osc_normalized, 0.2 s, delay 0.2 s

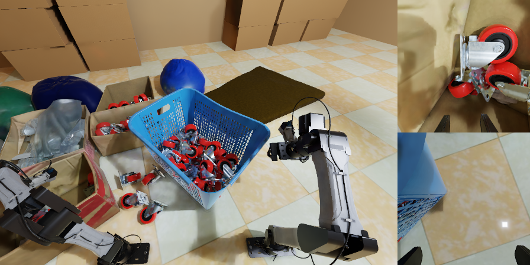R 279 -350 297, 46 2 -89, 1 -100 -2, 92. L 180 684 187, 7 37 -92, -56 -75 -35, 32. Camera -90 13 833, 68 -4 -73, -4 -100 1

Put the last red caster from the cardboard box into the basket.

[0.000, 0.000, 0.000, 0.000, 0.000, 0.000, -1.00, 0.000, 0.000, -0.003, -0.003, 0.003, 0.002, 0.30]
